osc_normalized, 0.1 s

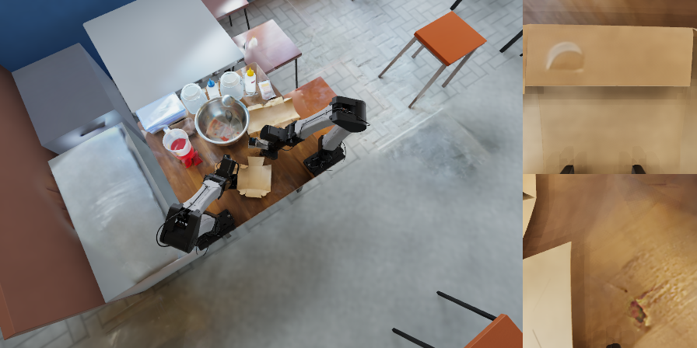R 172 -65 20, 24 47 -85, 80 -59 -10, 0. L 149 137 18, 27 -20 -94, -60 -80 0, 36. Camera -205 188 1128, 25 -17 -95, -55 -84 0

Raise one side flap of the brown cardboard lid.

[0.000, 0.000, 0.000, 0.000, 0.000, 0.000, 1.00, 0.000, 0.000, 0.000, 0.003, -0.007, 0.002, 0.25]
